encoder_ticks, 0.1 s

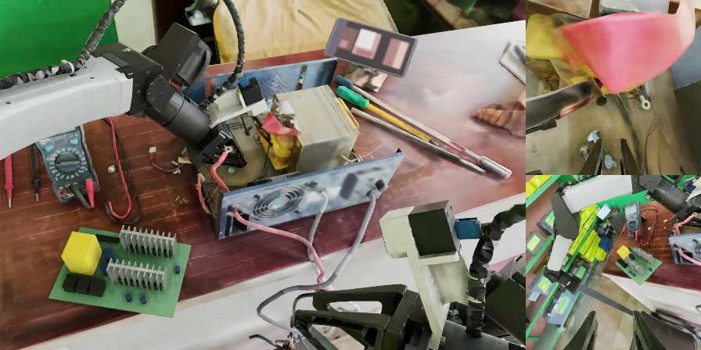R joints 120 64 48 -37 64 84, 6 -109 238, 64 68 -36, 47 -71 -53, 34. L joints -49 156 139 -43 38 26, 329 -130 41, -20 -70 -69, -96 2 27, 17. Camera -81 3 573, 55 -25 -80, -26 -96 12
3418,2780,2597,1628,2772,3007,34,1494,3821,3625,1557,2478,2342,17

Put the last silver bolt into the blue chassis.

3418,2780,2597,1628,2772,3007,35,1494,3827,3645,1536,2474,2345,24
